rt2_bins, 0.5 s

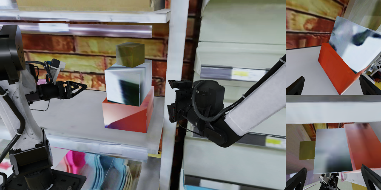R 303 -11 129, 83 55 -6, -6 -3 -100, 91. L 318 355 114, 78 -62 -11, -57 -76 31, 91. Camera -269 -45 413, 87 21 -45, 23 -97 0

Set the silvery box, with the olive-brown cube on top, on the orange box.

0 128 132 139 134 126 131 1 126 124 133 129 123 124 0
